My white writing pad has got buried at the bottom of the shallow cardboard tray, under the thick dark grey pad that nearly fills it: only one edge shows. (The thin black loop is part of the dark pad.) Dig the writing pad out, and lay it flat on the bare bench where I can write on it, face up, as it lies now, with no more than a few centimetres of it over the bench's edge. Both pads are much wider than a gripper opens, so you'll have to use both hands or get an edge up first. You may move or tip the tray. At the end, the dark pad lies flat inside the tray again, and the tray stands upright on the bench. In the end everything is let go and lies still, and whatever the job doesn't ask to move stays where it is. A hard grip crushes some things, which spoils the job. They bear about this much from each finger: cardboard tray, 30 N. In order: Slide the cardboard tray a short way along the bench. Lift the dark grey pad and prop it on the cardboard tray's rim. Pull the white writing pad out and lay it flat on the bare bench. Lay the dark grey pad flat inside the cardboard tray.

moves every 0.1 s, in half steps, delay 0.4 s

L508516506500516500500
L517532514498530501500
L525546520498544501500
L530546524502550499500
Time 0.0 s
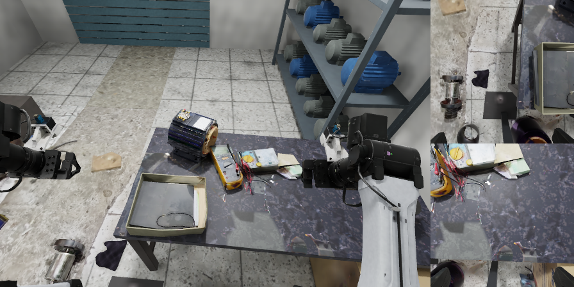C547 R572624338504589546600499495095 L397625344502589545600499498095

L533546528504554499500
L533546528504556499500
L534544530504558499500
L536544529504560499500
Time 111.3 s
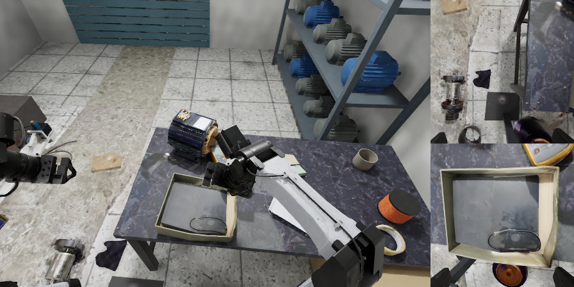C547 R506648344473593525594531486094 L392630344502589545600499497094

R508496493
R503494497
hold
hold
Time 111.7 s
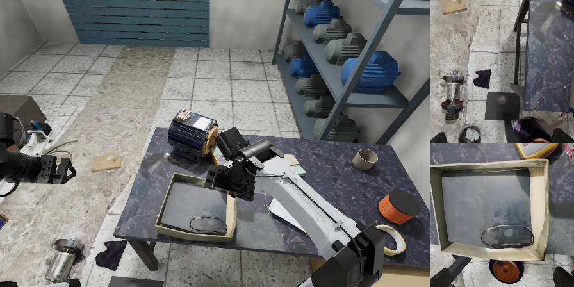C547 R509649342478595523595526483094 L392630344502589545600499497094

R498496501
R498496501
R499496502
R498496501
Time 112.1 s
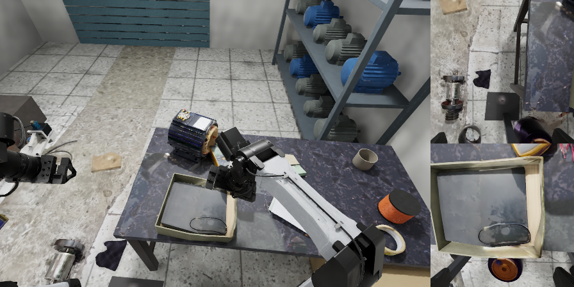C547 R509649342479595522595525482094 L392630344502589545600499497094

R498496501
hold
hold
hold
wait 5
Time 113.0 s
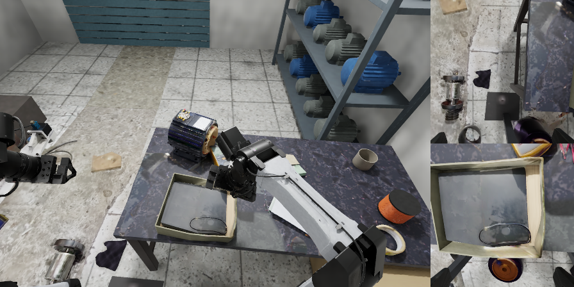C547 R509648342479595523595526482094 L392630344502589545600499497094

hold
hold
hold
hold
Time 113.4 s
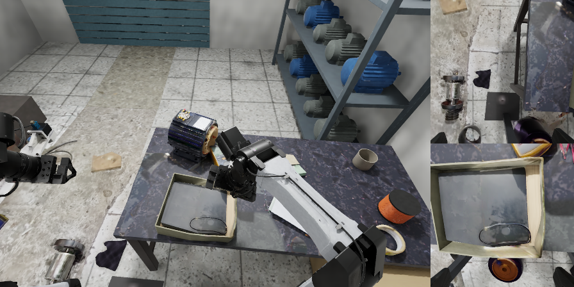C547 R509648342479595523595526482094 L392630344502589545600499497094

hold
hold
hold
hold
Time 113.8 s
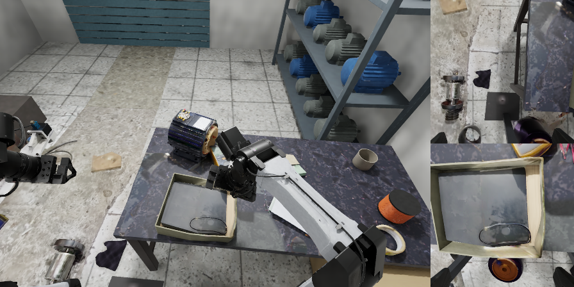C547 R509648342479595523595526482094 L392630344502589545600499497094

done
